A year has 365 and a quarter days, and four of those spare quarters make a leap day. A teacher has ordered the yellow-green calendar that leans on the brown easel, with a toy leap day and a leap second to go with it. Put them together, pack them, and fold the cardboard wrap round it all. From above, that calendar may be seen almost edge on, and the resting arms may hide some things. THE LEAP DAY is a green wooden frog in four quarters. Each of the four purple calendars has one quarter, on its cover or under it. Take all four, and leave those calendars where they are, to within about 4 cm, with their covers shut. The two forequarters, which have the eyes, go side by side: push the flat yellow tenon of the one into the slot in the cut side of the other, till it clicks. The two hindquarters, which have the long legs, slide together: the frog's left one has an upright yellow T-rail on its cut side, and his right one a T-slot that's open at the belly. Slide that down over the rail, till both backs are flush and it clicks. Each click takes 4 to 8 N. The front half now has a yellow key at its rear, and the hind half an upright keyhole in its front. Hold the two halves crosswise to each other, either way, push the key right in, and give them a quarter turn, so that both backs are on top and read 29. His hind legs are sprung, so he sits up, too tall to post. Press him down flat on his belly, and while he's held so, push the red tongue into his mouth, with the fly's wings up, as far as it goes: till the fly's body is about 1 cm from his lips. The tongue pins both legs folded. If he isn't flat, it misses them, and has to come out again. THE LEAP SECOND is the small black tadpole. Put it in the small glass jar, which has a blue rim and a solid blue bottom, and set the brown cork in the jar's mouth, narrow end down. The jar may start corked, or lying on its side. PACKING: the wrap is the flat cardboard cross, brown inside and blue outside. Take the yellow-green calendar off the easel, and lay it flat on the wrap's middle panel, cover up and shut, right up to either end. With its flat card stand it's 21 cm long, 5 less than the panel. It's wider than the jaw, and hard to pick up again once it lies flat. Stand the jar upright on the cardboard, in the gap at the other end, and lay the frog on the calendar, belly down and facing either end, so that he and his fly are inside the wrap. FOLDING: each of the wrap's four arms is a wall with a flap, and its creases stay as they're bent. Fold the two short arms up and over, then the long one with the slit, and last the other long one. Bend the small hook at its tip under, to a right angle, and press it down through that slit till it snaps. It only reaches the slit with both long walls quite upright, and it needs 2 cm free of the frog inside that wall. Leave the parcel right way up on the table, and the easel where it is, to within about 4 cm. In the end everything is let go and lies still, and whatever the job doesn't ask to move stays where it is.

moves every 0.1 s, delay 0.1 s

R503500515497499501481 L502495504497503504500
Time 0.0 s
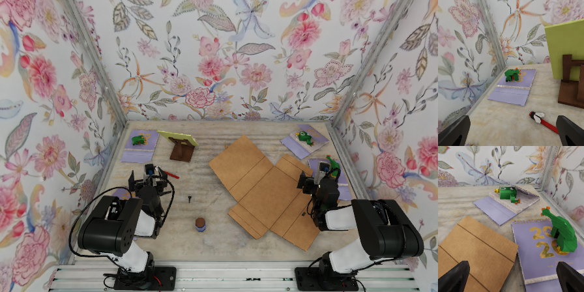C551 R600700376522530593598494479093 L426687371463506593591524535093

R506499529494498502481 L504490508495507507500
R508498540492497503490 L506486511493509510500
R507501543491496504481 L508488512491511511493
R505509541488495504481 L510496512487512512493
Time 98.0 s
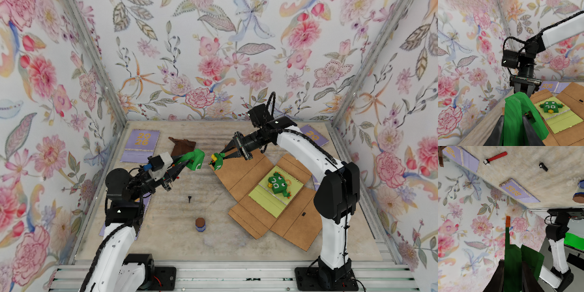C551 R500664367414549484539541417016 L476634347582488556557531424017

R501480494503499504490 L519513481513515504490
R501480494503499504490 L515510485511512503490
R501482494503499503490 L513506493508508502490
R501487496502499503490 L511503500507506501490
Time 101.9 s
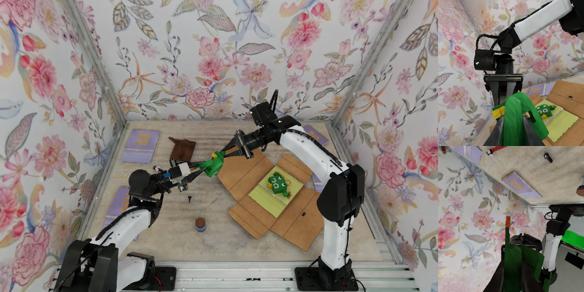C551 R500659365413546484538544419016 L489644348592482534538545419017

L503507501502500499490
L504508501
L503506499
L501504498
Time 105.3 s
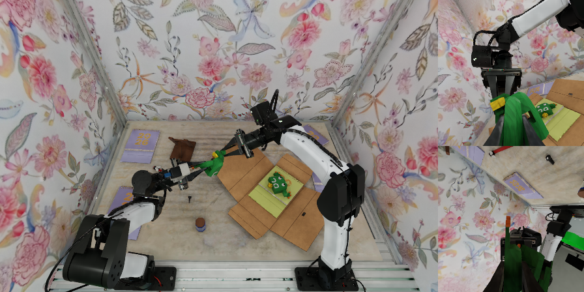C551 R500658366412546485538546419016 L489649350594480529535547419017

R501500489496498499490 L486491523497488496490
R501500487495497500490 L485490526497486496490
R501500487495497500490 L485490526497486496490
R501499484494496500490 L484488529498484495490
R501498482493496500490 L483486531499483494490
R501498482493496500490 L483486531499483494490
R501497483494496501490 L483486531498483494490
R501498483493496501490 L483487531498483494490
R501498483493496501490 L483487531498483494490
R501498483494496501490 L483487531498483494490
R501497483494496501490 L483487531498483494490
R501497483494496501490 L483487531498483494490
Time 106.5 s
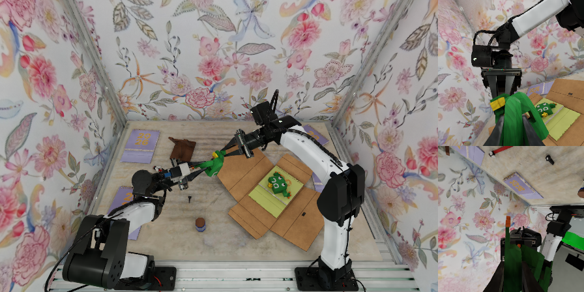C551 R500659366412546485538545419016 L489649350594481530535547419017

R501497482494496501490 L483486531499483494490
R501497482494496501490 L483486531499483494490
R500498489495497500490 L491489518499488495490
R499498495497498500490 L499491505501492497490
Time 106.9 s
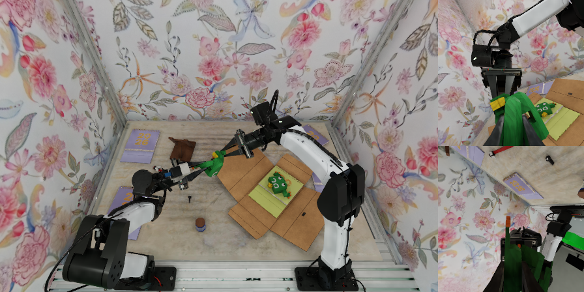C551 R500659366412546485537545419016 L489649351594481530535546419017

R499498498497498500490 L502492500501494497490
R498499500498499500490 L504494496501497498490
R497500504500499500490 L505497494500500499490
R496503506 L507500491500502501490
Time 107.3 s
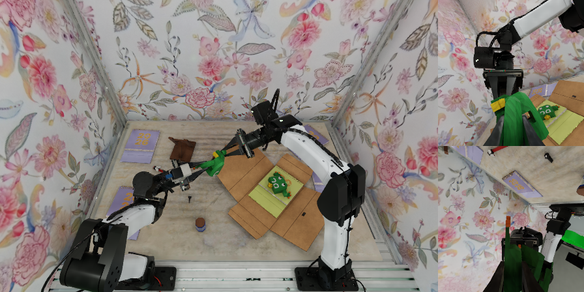C551 R501658366413546484538544419016 L490647350592479532538547421017

R496503506 L507499485500503501490
R496504506 L506499481499503501490
R496506504 L501498492
R497507504 L497497503498499500490
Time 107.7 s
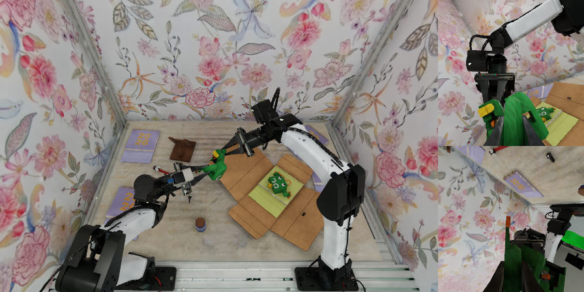C551 R501657366412546485538545419016 L492647345593478529536548420017

R497507504 L496499510498498500490
R497507504 L496498512
R497507504 L495496512499498500490
R496507504 L495493511
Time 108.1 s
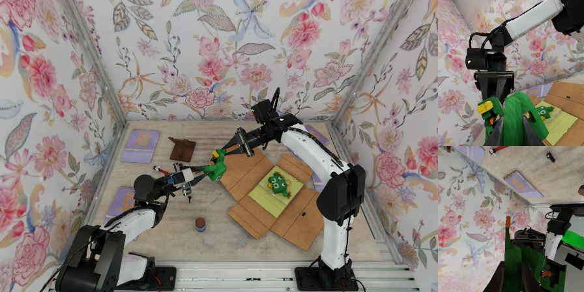C551 R501657366412546485538546419016 L492648346593480530536547419017

R497507504 L496492510500498499490
R497507504 L497494511
R497507504 L497493508
R497507504 L497492507
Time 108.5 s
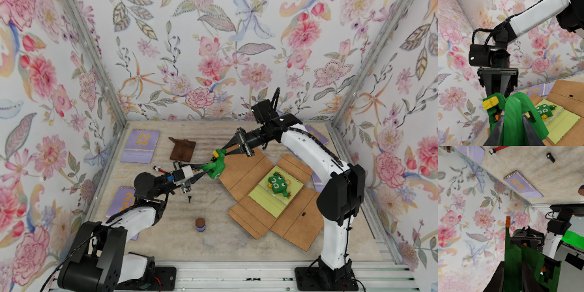C551 R501657366412546485538546419016 L491649349593480532537546419017

R497506504 L497491505
R497506503 L497491505
R498504501 L498491504
L498491504
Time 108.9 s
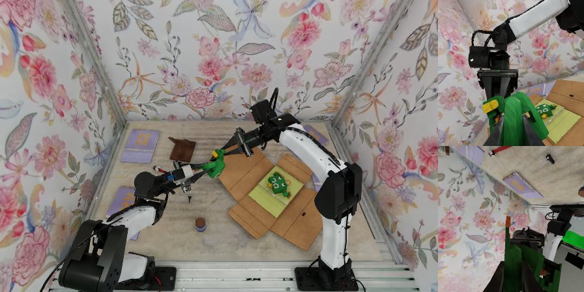C551 R500658367413546484538544419016 L491649349593480532538546419017

L498491504
L498491504
L498491504
L498493504
L498496503
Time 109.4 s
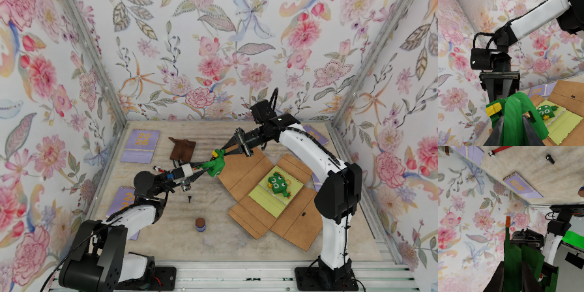C551 R500658367413546484538544419016 L491648349593479532538546420017

L499499501
hold
hold
hold
